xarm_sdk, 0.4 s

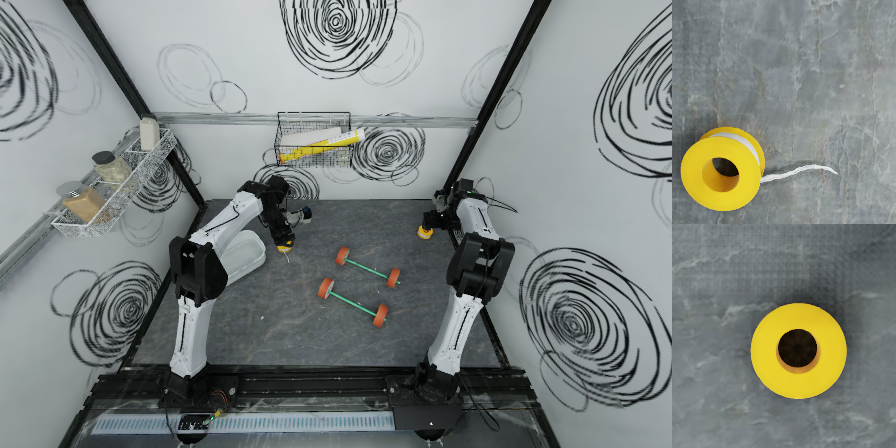R 512 -449 109, 39 4 -92, 1 -100 -4, 81. L 448 108 132, 14 -18 -97, -93 -35 -7, 81. Camera -57 -54 802, 64 -1 -77, -1 -100 1
right.set_servo_cartesian([512.4, -449.2, 108.8, -177.7, -23.0, -0.1])
right.set_gripper_position(770)
left.set_servo_cartesian([447.8, 108.1, 132.3, -176.2, -12.5, -70.1])
left.set_gripper_position(765)

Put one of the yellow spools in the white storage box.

right.set_servo_cartesian([531.3, -458.2, 89.9, -180.0, -24.9, -0.4])
right.set_gripper_position(775)
left.set_servo_cartesian([485.7, 153.1, 102.8, -177.2, -10.6, -60.2])
left.set_gripper_position(773)
